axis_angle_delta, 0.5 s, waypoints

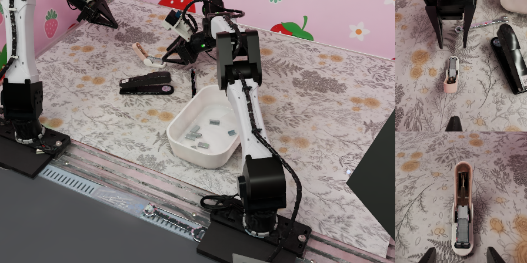R 435 153 47, -21 86 -47, 97 23 -1, 48. L 389 308 132, 16 -77 -62, -98 -19 -1, 0. Camera -535 -444 795, 65 34 -69, 45 -89 -2

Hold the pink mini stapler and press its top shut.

right position: -0.4 2.1 -2.6; rotation: -0.37 0.14 -0.92 0.5; gripper: 4.7
left position: 0.0 0.1 0.0; rotation: 0.34 -0.92 0.21 0.2
